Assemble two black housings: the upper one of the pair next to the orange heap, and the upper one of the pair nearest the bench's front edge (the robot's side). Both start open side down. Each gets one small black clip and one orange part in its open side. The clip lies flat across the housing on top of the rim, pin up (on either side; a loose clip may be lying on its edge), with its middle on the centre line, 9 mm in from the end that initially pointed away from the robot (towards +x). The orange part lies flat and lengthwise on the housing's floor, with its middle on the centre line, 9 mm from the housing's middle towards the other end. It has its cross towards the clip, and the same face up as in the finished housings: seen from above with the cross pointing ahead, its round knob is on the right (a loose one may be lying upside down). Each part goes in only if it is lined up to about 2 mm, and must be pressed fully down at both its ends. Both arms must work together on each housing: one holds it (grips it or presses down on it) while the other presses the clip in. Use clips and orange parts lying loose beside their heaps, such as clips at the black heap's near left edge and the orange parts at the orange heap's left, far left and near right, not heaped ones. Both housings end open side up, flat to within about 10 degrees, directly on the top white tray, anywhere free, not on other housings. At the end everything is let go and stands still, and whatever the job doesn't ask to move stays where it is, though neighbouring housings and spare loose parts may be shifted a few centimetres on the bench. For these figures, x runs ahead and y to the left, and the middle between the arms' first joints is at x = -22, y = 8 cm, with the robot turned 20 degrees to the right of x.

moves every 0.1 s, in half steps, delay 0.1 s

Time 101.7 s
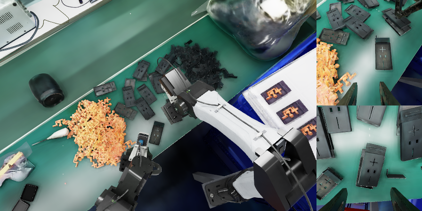C574 R520680296492599513588501548067 L486676264511575565597505478026

R554468516504576501500 L415430487487510493500
R551468518506576501500 L404454480491516496500
R548464523508574502500 L400458481494520499500
R542460524510568502500 L399458485498524501500
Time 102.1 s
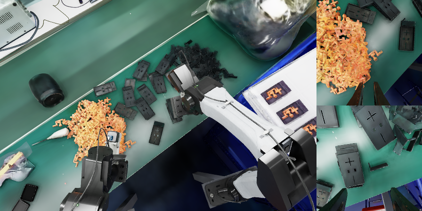C574 R528680298499599512599499513067 L466672257507588546599499486018

R535458525512560503500 L396460488499526504500
R527458525512550503500 L390468489498528508500
R523458524512544503500 L384472488497530512500
R513460522512530503500 L379482489499530514500
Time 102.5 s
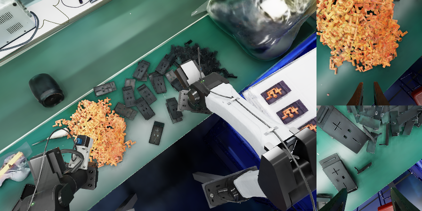C574 R534679300504599512599498485067 L447671249510594532599493487018

R506466518512520503500 L376492488498528518500
R503468513510512502500 L405520494500526516500
R504470511510508502500 L434542501502524517500
R504470511510506502500 L458550505504520517500
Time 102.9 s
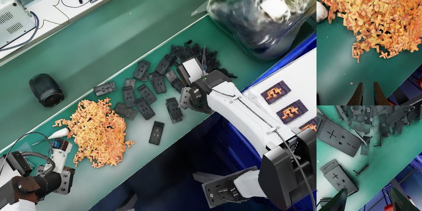C574 R535678301505599512597498476067 L430675246511596524598493482018

R504470511508504502500 L476558497501512513500
R502472511508502502500 L488540491500508510500
R500480510508502502500 L489518493502506509500
R501490504 L488502499504504509500
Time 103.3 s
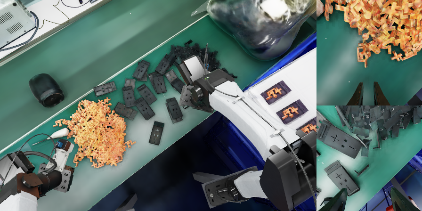C574 R535675302504599515597500475067 L427683246510597522597495477018

L487500501506504510500
L489500502506504510500
L489500502506504510500
L494498499504502507500
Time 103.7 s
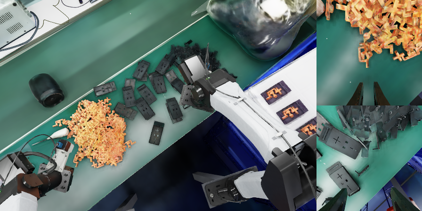C574 R535674303504599516597500474067 L427683246509597523597497476018

L494494501503502505500
L496494501
L498496501
L497496503
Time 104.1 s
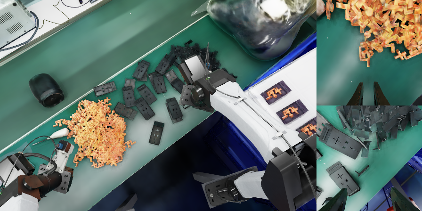C574 R535674303504599516597500474067 L426683246508597524597499475018

L498496501
L500498502
hold
L503518507
L504532511502498500500
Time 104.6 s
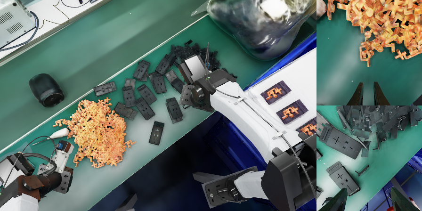C574 R535674303504599516597500474067 L425683246507597525597500475018

L511540505
L519546498493496494500
L519542498493498494500
L517538498494498492500
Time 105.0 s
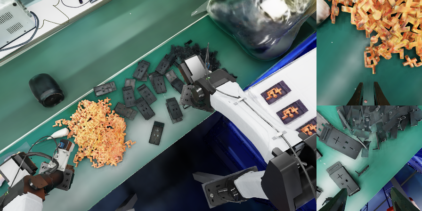C574 R535674303504599516597500474067 L424686248504596528597503475018

L517534498494498492500
L515528497494498492500
L515526497493498494500
L515528497493498494500
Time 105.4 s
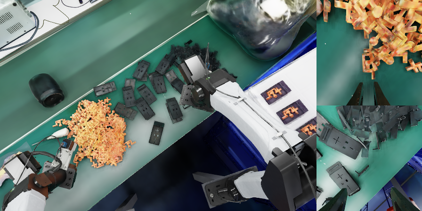C574 R535674303504599516597500474067 L425690248504596527597503476018

L515530497493498494500
L515530495493500494500
L514524493495500495500
L514518493495500495500
